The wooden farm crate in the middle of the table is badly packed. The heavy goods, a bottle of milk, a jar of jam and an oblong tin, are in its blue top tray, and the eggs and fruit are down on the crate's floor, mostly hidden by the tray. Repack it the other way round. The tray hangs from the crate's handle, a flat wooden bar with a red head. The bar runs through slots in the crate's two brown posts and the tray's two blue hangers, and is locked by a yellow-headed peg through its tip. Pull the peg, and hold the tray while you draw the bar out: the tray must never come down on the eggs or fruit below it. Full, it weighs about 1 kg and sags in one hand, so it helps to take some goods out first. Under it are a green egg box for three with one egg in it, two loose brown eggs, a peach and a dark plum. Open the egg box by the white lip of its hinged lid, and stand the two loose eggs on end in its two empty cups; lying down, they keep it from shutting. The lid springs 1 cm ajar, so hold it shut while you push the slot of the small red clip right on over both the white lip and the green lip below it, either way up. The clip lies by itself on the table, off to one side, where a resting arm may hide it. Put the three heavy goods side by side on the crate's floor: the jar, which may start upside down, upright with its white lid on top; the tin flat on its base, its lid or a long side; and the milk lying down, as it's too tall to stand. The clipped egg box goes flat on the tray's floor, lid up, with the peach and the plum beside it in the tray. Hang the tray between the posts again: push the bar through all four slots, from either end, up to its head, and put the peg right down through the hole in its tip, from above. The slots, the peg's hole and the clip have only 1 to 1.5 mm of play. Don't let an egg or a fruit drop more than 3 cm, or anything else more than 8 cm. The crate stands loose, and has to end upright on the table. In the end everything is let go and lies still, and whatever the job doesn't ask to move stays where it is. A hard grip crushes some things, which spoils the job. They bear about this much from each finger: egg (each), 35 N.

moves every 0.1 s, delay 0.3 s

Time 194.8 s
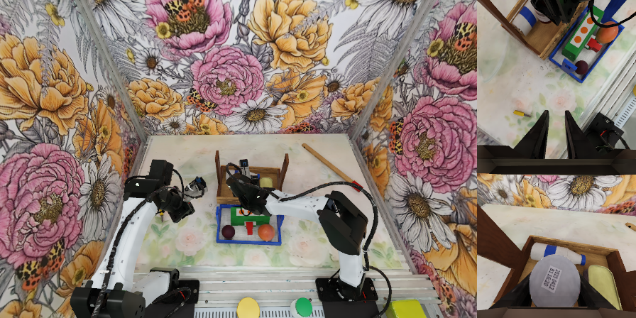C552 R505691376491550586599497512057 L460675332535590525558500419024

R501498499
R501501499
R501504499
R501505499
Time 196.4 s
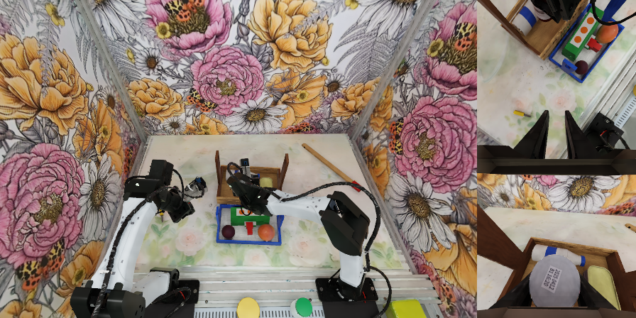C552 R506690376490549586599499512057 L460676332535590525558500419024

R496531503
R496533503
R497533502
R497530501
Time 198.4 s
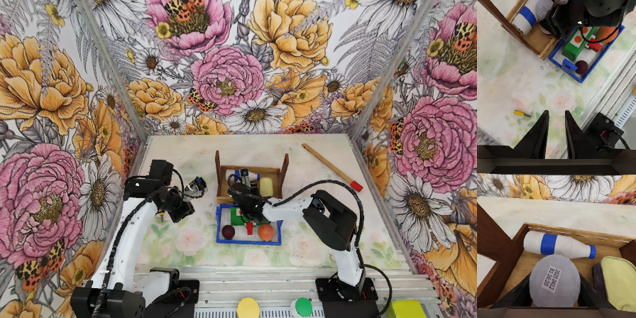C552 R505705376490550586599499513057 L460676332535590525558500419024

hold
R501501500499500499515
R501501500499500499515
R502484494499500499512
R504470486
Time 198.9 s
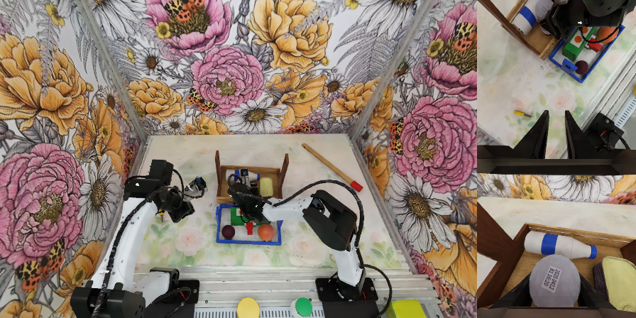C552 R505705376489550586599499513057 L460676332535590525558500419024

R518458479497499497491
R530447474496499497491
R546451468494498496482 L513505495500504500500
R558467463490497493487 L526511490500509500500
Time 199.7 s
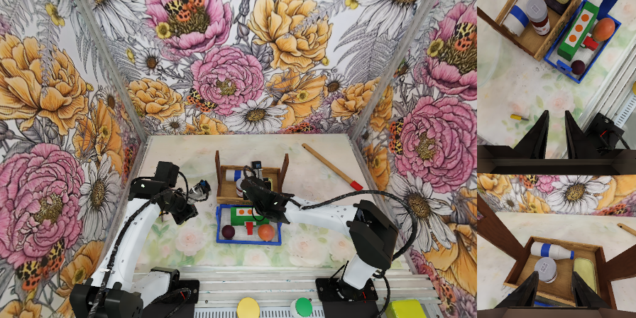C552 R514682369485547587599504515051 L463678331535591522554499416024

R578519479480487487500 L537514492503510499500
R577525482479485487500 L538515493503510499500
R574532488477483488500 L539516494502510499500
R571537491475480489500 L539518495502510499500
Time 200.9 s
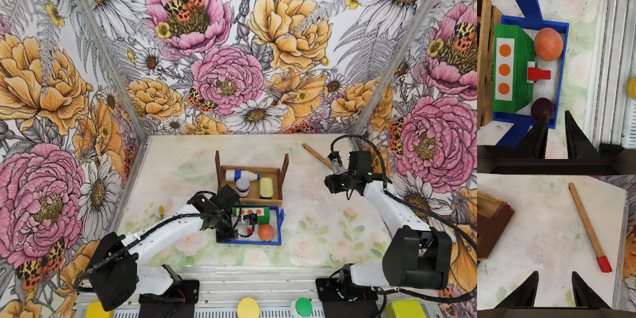C552 R599690372491583554594489532051 L500699319539592502509498400024

R549530502481482501500 L521505498502507496500
R545528499481484502500 L517501498501506496500
R533524495483486503500 L513497498501504496500
R525521492484488504500 L509497498500503497500
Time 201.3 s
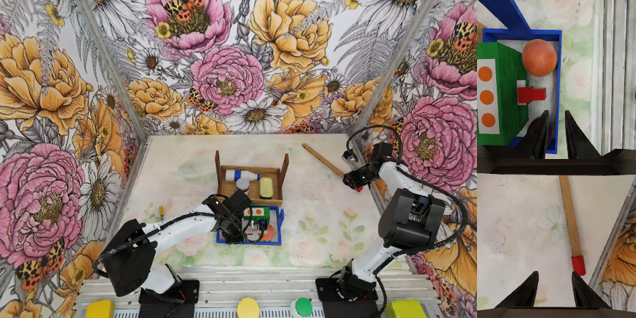C552 R623699380491591540588488545051 L508705318540592499501499400024

R512517485485491505500 L508496497500502497500
R504513483486494506500 L507496497500502498500
R495510480487496506500 L507497497500502498500
R490508480489497507500 L506497497
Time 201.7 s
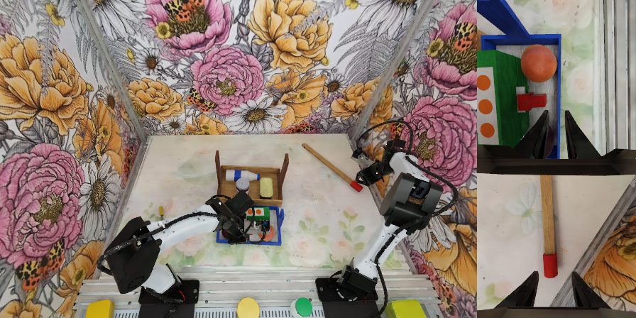C552 R639705385492594532583489555051 L510705318541591500498500400024

R488507481490498507500 L505497498
R488507482490499507500 L504497499
R489507482491500507500 L503497499
R489507483491500507500 L503498500
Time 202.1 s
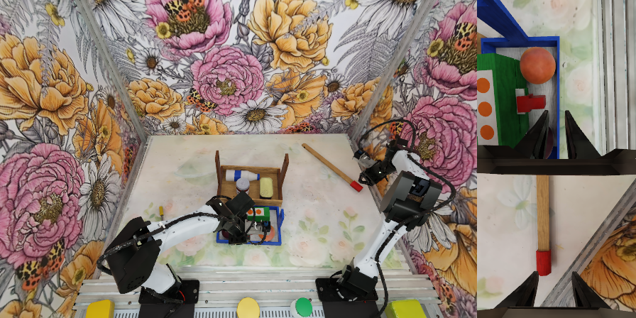C552 R642706385492596528580490559051 L511705318541591499497500400024

R489507484492500507500 L502498501
R490506486493500506500 L502498501
R492503489495500505500 L502498501
R494501492497500504500 L502497502
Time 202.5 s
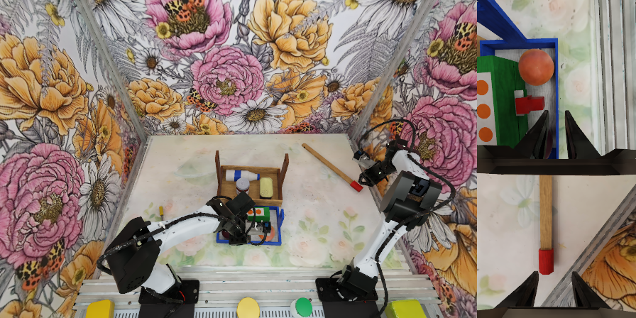C552 R641707384490596526580492559051 L511705317542591499497500400024

R495499496498500503500 L501498501
R497499498
hold
hold
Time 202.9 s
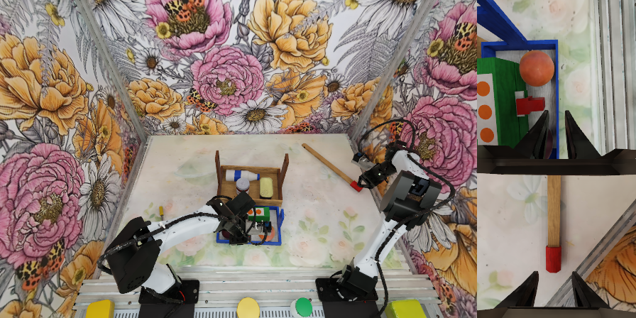C552 R639708381487597520581499559051 L512705318542591499496500400024

hold
hold
hold
R501509500 L500509500499500500493
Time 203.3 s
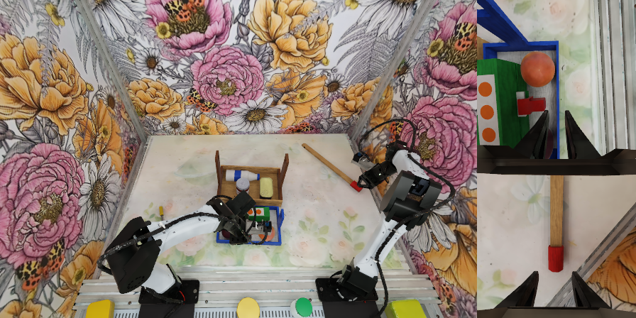C552 R639707381485597520581500559051 L512705318542591499496500400024

R501516499 L500518500499500500493
R501522499 L500526499
R500527497 L498531498
R500526498 L498528498
R501523499 L500524500
R501519499 L500520500
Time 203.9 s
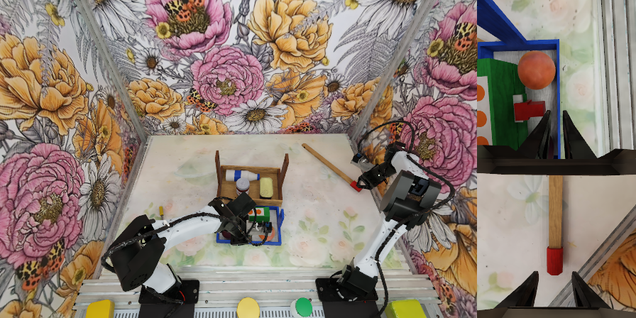C552 R639710381486597520581500559051 L512709318543590498496500400017

R501518499 L499519500
R500516498 L498517499
R500515498 L498515499
R500513497 L497512498
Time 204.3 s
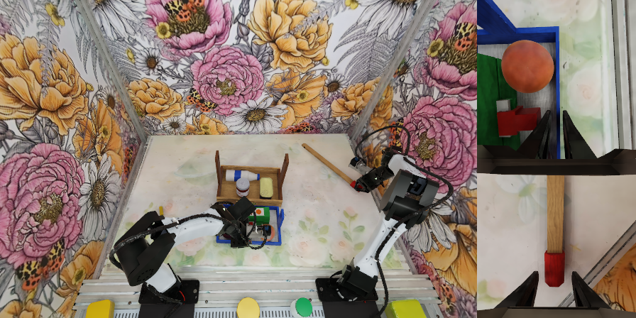C552 R639716381485597520581500559051 L512715318543590498496500400017

R499511497 L497510498
R499509496 L496509497
R499508496 L495508497
R498508495 L495508497
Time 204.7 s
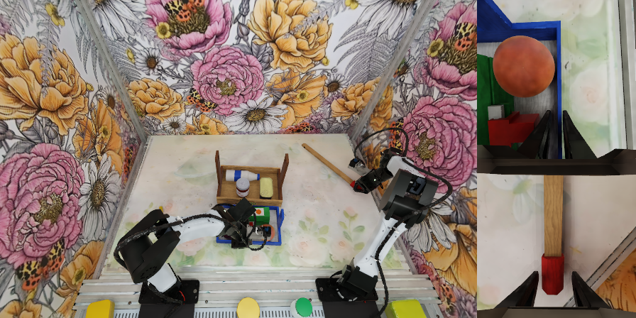C552 R639718381486597521581499559051 L513717318543590499496501400017

R498508495 L495508497
R498506496 L494508497
R500503498 L495506498
L497504499
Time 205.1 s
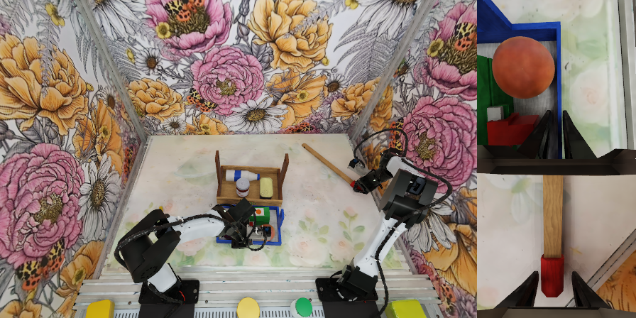C552 R639719381486597521581499559051 L513718318544590499496501400017

L499501500
hold
hold
hold
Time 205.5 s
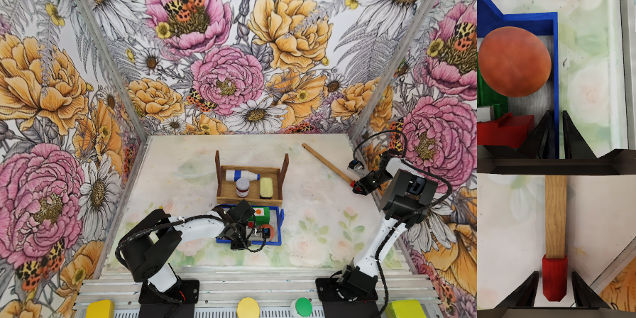C552 R639720380485597520581500559051 L512719318543590498496500400017

R500500500500500500460 L499500499500500501483
R500500500500500500460 L499500499500500501483
R500500500500500500468 L499500500500500501495
R500500500500501500471
R500500500500501500471
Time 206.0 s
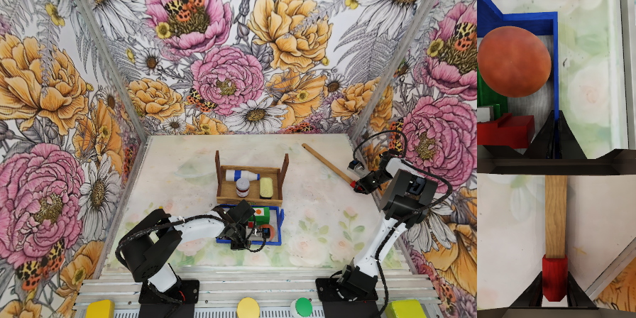C552 R639720380485597520581500559031 L512720318543590498496500400005

R500500500500500500471
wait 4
R500483500501500499490 L498489499
R500466499503499498490 L498478497500501500496
R500456499509496495490 L498467496
R501446501516493491490 L498458495
R503442504522490487490 L500453497502502497496
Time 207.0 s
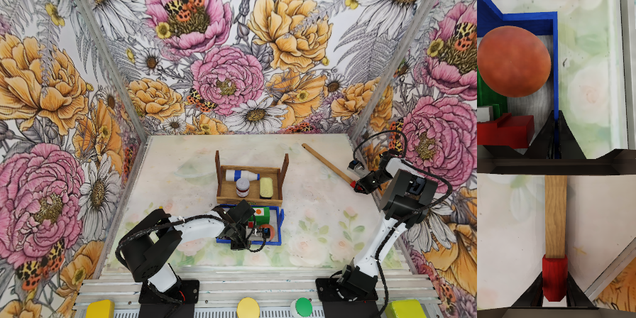C552 R639720380485597520581500559030 L512719317542590498496499400005

R504444508526488486490 L506447502504502494496
R505451512528487485490 L513442508506502492496
R506455514529487485490 L518437513508501489496
R506456515530487485490 L520435517509501487496
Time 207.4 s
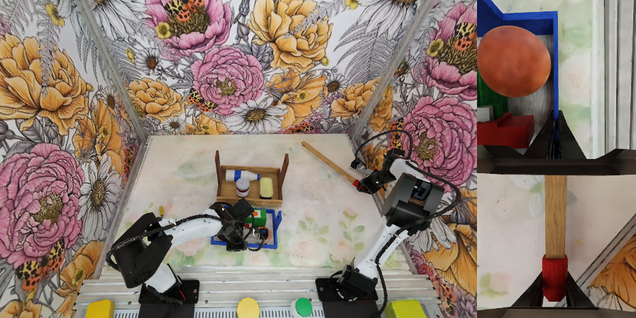C552 R638711377489596527577491563030 L507714313535593491496492400005

R506453517531486484490 L519436518510501487496
R506450518532486483490 L518445521509502488496
R506449518533486483490 L517452525509502488496
R505448518533486483490 L517463529509502488496
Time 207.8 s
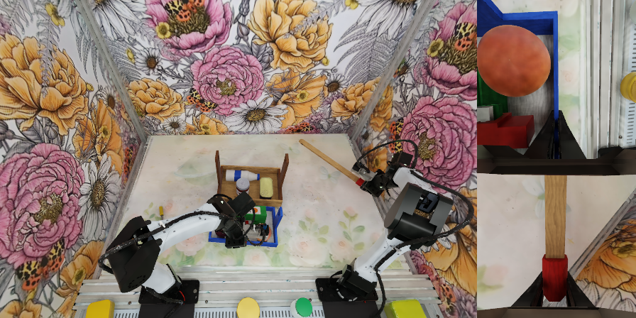C552 R638705375495589544568470567030 L507704313533594490497491401005

R505448517534486482490 L518472532509502489496
R504446517534486482490 L519478530508503489496
R503445516534486482490 L520479529508503488496
R503443516534486481490 L521476525509503487496
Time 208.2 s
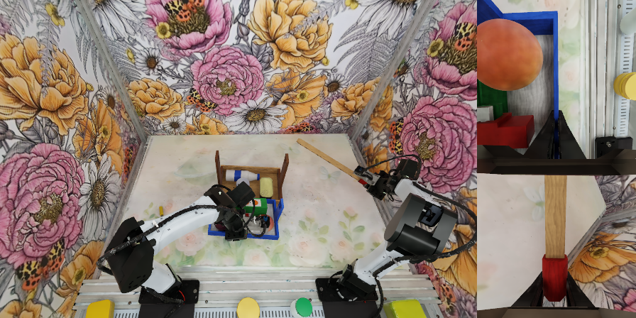C552 R639699375498578563556449565030 L506696317534594491498491400005

R503442515534486481490 L522473523510503487496
R502442513534485481490 L523472520511504487496
R502441512535485481490 L523472519510503487496
R501441510535485480490 L522473518510503487496
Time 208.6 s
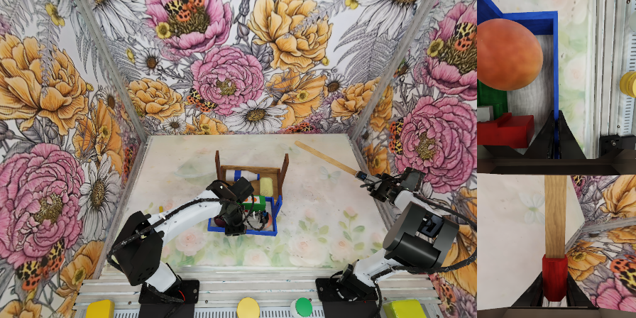C552 R639695375498564577545432558030 L506698320532594489498489401005

R499440509535485480490 L521474517510502487496
R498440508534485479490 L521474517510502487496
R498441506533485480490 L521474517510502487496
R499447504530486481490 L520475517509502487496
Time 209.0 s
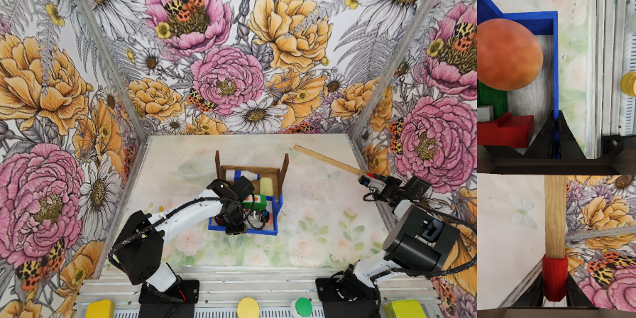C552 R641689376495543590530414542030 L506698321532594490497490401005

R499454502527487483490 L517479515509502489496
R498459501523489485490 L512485511507501492496
R497462500521490486490 L507490506505501495496
R497466500517492489490 L504494503503500497496
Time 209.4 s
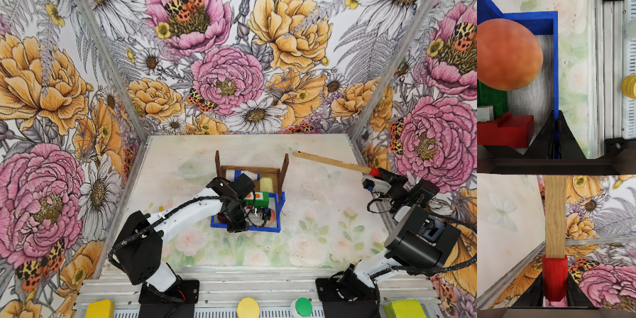C552 R641679377488520597514403522030 L509695323537593492495493400005

R498471500514494491490 L503497502
R498476500510497494490 L502498501
R499479500508499495490
R500482501506500496490
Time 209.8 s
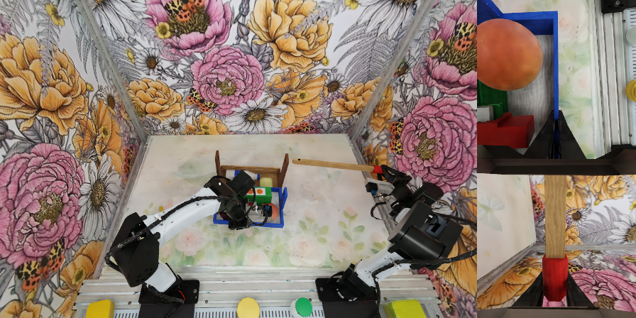C552 R641674377480507598503400508030 L511692325542591496494498400005

R501484501505500497490
R501485501505500498490
R501487501504501498490
R502489501503501498490
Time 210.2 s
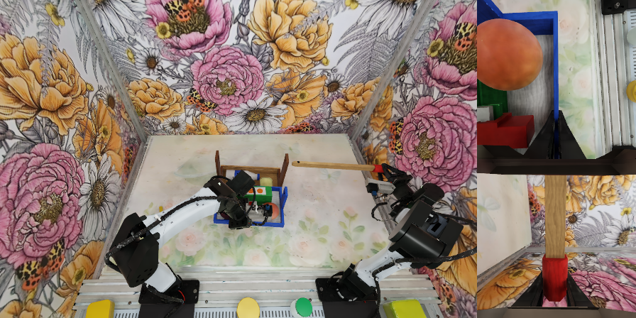C552 R641672377478503597500400503030 L511692325542591497494499400005

R502492501
R502494501
R502494501
R501495501
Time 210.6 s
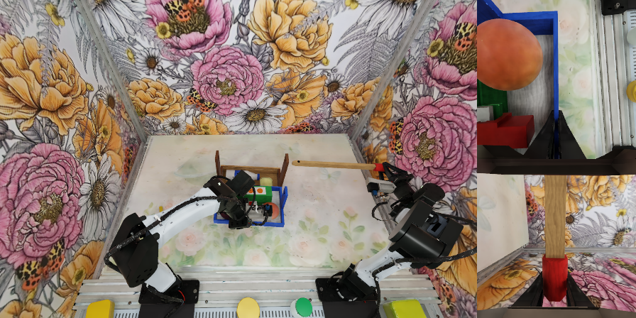C552 R641670377478501597499400501030 L511691325542590497494499400005

R501495501
R501495501
R501495501
R500496500
R500497500
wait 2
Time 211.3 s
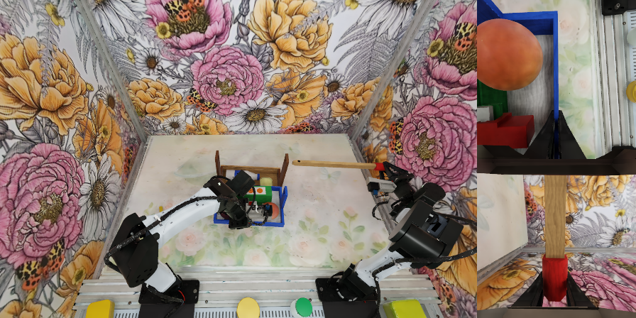C552 R641669377478500597499400500030 L511691325542590497495499400005

hold
hold
R497502501 L500501508
R494502503499499501490 L501502515
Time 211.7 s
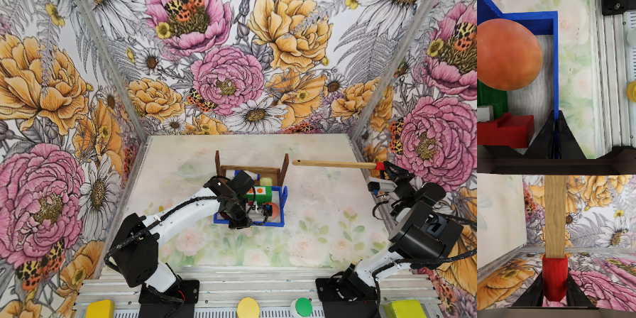C552 R641668377478500598498400499030 L511691325542590497495499400005

R493502503 L503502522
R492503502 L504505526
R493503502 L503509526498502501496
R494504501 L502512524497503502496
R495505501 L502510524497503501496
R496505500 L503509524497504501496
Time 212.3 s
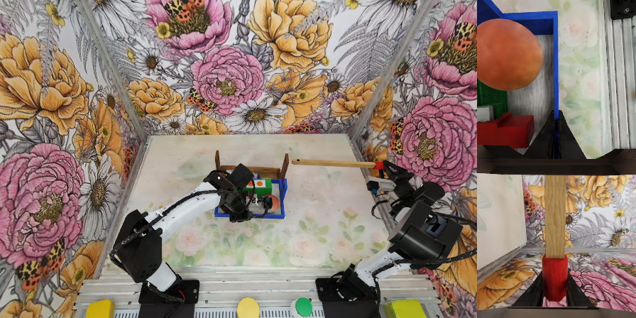C552 R640668378478500598498400499030 L512689333544590501497502400005

R496505500 L502508523496504501496
R496505499 L502509523495504501496
R496505499 L501510522495503501496
R497506499 L500510521495503502496
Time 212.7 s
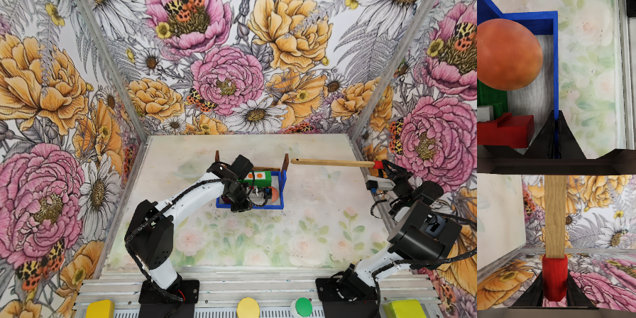C552 R639667378478500598498400499030 L513690342544590502497504400005

R498506499 L500511520494503502496
R498506499 L501510520494504501496
R498506499 L501510518494504501496
R499504499 L500511515494503501496
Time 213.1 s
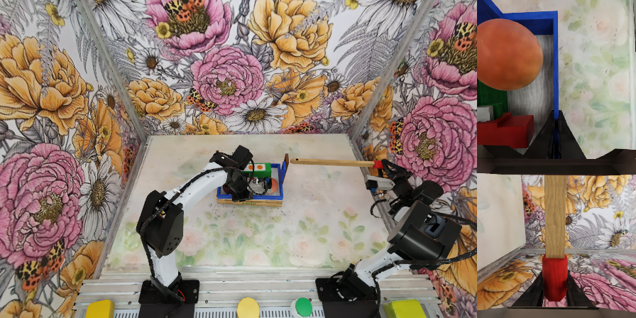C552 R639667378478500598498400499030 L513690352544590503497504400005

R500502499 L500511510494503501496
L500511506493503501496
L500510502493503500496
L500510499493503500496
